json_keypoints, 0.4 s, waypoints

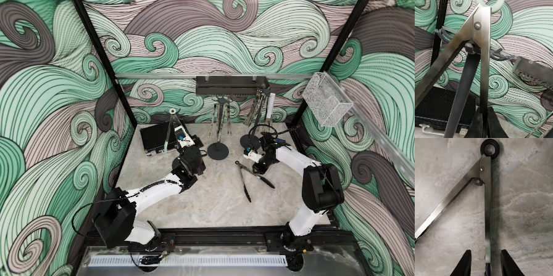R 336 -211 68, 14 19 -97, 77 -64 -2, 32. L 367 157 341, 93 35 8, 30 -90 33, 6. Camera -130 60 887, 65 0 -76, 0 -100 0
{"right": {"points": [319.6, -233.2, 184.5, 316.0, -193.8, 68.2, 356.0, -227.4, 67.3]}, "left": {"points": [255.0, 115.3, 331.3, 371.1, 145.0, 345.7, 363.2, 168.5, 337.2]}}

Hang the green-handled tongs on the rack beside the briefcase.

{"right": {"points": [318.6, -233.1, 184.4, 315.0, -193.8, 68.2, 354.9, -227.2, 67.3]}, "left": {"points": [274.8, 89.3, 326.3, 381.3, 144.1, 338.8, 371.8, 160.4, 332.2]}}
